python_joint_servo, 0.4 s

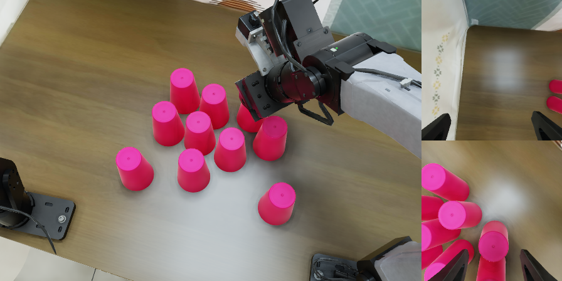R joints 41 83 59 -36 -1 -2, 265 -72 115, 35 34 -87, 68 -73 -1, 64. L joints 12 76 99 -84 6 10, 275 354 305, 48 1 -88, 1 -100 0, 92. Camera -96 -68 705, 39 9 -92, 21 -98 -1
right.servo_j([0.709, 1.457, 1.029, -0.629, -0.016, -0.038])
right.gripper.move(0.064)
left.servo_j([0.201, 1.322, 1.725, -1.463, 0.102, 0.172])
left.gripper.move(0.092)

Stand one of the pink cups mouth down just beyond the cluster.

right.servo_j([0.722, 1.465, 1.028, -0.611, -0.003, -0.016])
